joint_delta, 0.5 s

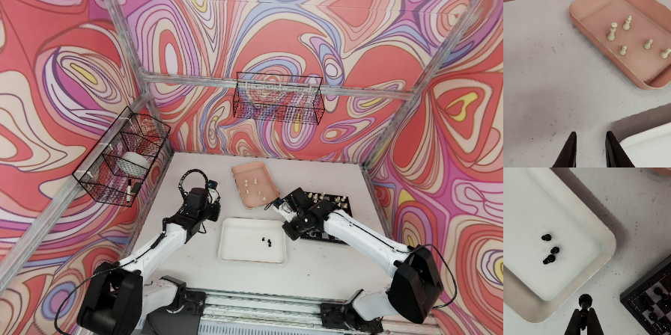R joints 40 88 67 -51 -2 -6, 254 -85 127, 21 23 -95, 71 -70 -2, 7. L joints -14 69 36 -8 0 1, 336 218 134, 73 -19 -66, -25 -97 0, 22. Camera -93 53 882, 65 3 -76, 7 -100 3

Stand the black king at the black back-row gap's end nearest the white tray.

R389413435486519545496 L500500500500500500501
